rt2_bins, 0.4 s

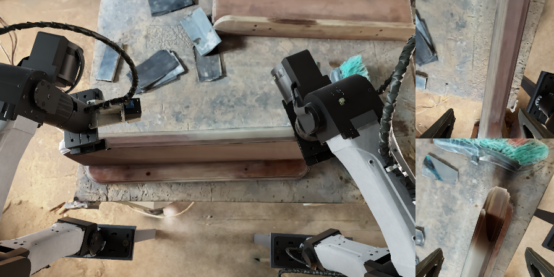R 253 -210 220, 22 -24 -94, -92 -38 -12, 92. L 232 211 220, 9 -19 -98, -98 -22 -4, 74. Camera 52 -12 808, 28 1 -96, 5 -100 0

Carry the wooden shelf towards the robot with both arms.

0 129 141 125 127 124 117 0 125 128 123 130 130 120 51
